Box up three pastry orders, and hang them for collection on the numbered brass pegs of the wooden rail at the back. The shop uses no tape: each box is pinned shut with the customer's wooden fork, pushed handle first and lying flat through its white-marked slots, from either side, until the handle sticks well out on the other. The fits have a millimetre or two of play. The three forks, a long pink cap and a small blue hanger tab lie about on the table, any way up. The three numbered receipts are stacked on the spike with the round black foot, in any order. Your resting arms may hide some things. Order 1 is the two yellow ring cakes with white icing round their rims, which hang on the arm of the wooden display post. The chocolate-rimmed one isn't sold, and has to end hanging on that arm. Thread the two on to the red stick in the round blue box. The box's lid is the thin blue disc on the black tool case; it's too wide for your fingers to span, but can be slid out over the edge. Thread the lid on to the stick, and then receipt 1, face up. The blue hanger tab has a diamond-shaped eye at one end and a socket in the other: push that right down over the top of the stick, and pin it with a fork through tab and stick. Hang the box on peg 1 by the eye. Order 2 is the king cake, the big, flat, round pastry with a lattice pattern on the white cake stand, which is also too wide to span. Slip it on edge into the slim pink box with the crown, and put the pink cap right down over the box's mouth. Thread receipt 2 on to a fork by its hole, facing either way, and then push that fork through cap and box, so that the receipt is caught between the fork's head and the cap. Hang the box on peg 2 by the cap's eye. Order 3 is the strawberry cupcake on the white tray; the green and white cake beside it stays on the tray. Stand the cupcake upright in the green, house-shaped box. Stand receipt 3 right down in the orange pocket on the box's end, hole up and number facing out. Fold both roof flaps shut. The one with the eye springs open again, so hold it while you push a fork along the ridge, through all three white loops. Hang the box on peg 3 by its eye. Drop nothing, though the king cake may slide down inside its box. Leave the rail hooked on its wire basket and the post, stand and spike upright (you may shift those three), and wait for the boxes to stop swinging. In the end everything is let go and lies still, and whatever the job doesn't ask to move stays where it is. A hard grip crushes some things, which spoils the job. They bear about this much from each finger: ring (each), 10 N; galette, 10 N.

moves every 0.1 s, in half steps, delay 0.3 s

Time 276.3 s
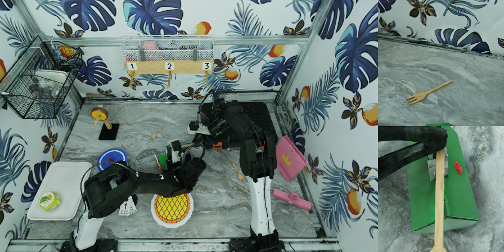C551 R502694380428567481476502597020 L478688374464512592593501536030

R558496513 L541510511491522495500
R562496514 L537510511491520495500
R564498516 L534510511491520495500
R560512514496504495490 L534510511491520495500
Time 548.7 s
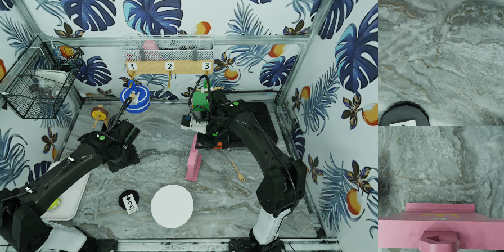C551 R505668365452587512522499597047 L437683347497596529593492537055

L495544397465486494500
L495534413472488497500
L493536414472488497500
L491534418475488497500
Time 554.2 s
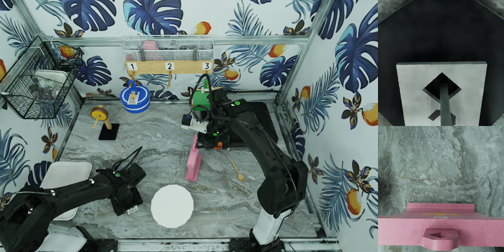C551 R505667364452587512523499597047 L437719319501600499587500549055

hold
L500500500498500501495
L500500500498500501495
L500498500498500501493
L498498501500498503493
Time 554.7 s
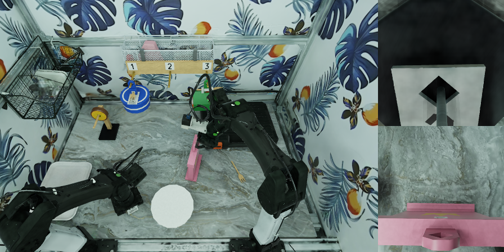C551 R505667364452587512523499597047 L438719319501600499588499548054

L497498502500498503493
L497498502501498502493
L497498502501498502493
L495498504501498502493
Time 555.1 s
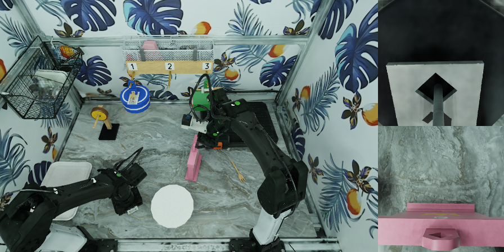C551 R505667364452587512523499597047 L438719319501600498588500548045

L495498504501498502495
L498498504501500502495
L500498503501500502506
hold
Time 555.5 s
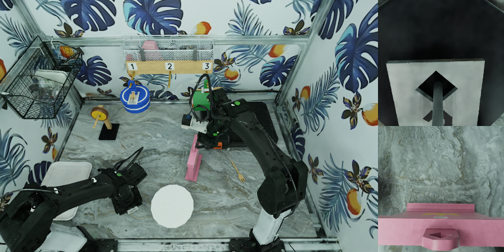C551 R505667364452587512523499597047 L438719319501600498588500548042

hold
hold
hold
R509508508505510503493 L496492498498500501490
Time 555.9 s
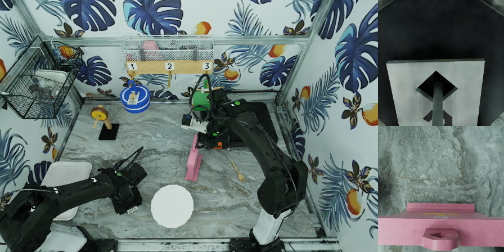C551 R505667364452587512523499597047 L438719319501600498588500548042

R518518516510520510493 L495484494
R539528505511530511500 L494476492
R552524498516536513500 L497472490497500500490
R543510499517530512500 L501472492
R544510498517530512500 L502470493
R547518498516530510500 L501470492
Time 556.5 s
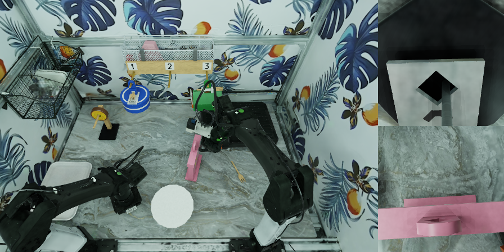C551 R511674362451585519534499594041 L437717319498600497588503548041

R551528490510530510500 L502470493
R554528488510532510500 L504468492
R555524489513532510500 L504468492
R551524490513530510500 L504470492
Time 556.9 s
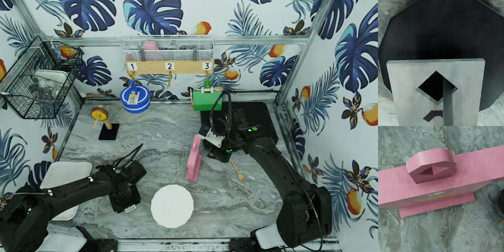C551 R520679357452582530549497587041 L436714319498600497588503548041

R553524489513530510500 L503466490496500495490
R555526489514532512500 L503464490
R548524490513528510500 L503464490
R550524489513528510500 L504464492
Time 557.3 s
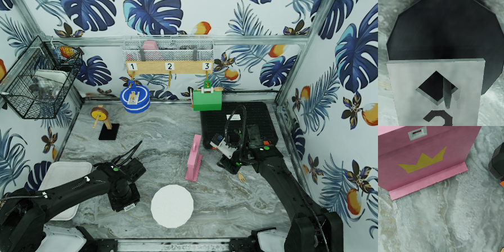C551 R530685352454579541563496578041 L436710319497600497588504548041

R551524488514528512500 L505464493
R547522488511526511500 L506468495499500493490
R551522488514526512500 L508474497501500492490
R553518489514526512500 L508480497501500492490
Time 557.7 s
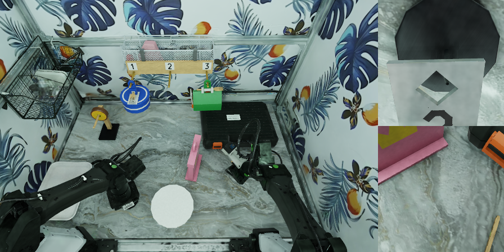C551 R541692347460575553577496563041 L437705319497600497588504548041

R548516490513522510500 L510482497501500492490
R545518492515522509500 L512486499501500492490
R542518498515522506500 L510488497501500492490
R540520499512520506500 L508490497501500492490
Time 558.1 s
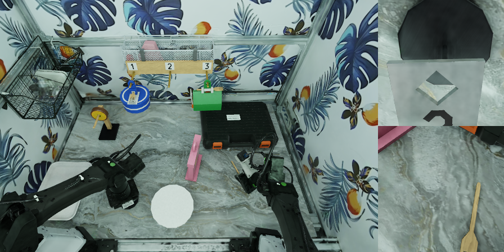C551 R550697343466572561586497551041 L437703319497600497588504548041

R533516510511516504500 L508490497501500492490
R525512519512514503500 L509490495501500492490
R519512521511510501500 L509490495501500492490
R509512521508506501500 L508492497499500493490
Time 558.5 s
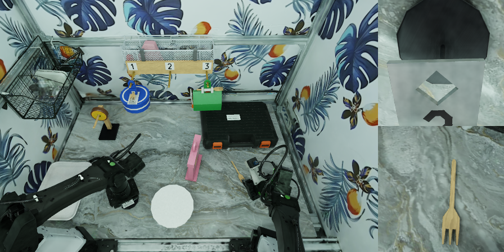C551 R557702341473568568592498539041 L437703319497600497588503548041

R505508519506504501500 L506496495
R499510518 L506500495
R500508516 L504500499
R496510511502500499500
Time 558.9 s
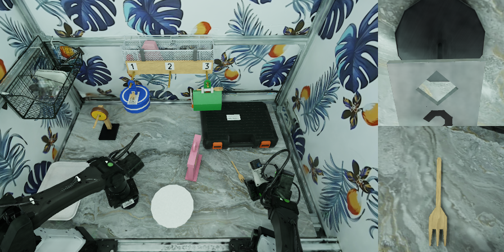C551 R559704343475566571594498535041 L437702319500600499588501548041

R496508508499498498500
R494510505
R495508504
R498504504
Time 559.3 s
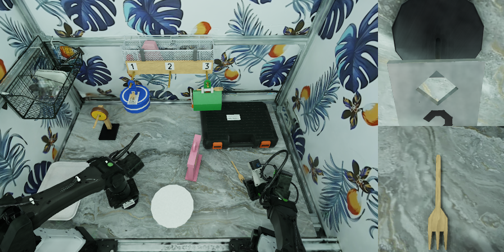C551 R558707343474566570594499535041 L438702319501600497588500548041

R501500504
R502500506
R502500506
R502500506
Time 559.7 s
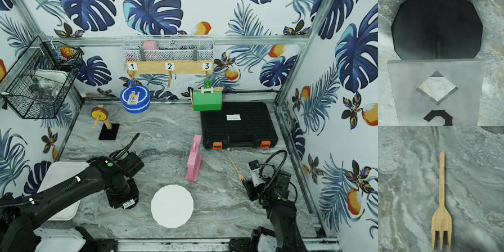C551 R558708343474567569593500536041 L438701319501600498588500548041

R501500504
hold
hold
hold
hold
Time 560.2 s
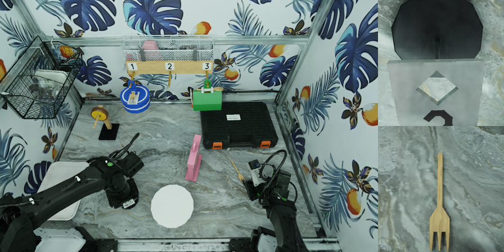C551 R558708344474567570593499535041 L438701319501600498588500548041

hold
R503496520507502499500
R507494538515504496500
R502508547516504498500
R496522547512504499500
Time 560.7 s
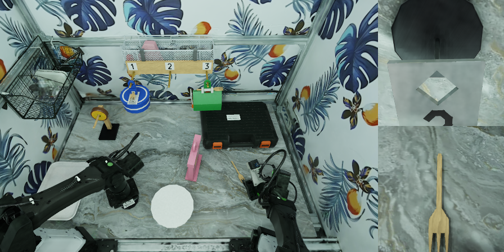C551 R558707344475566570593498535041 L438701319501600498588500548041

R494530538507502499500
R495524532506502501500
R498510527507502499500
R497506522507502499500
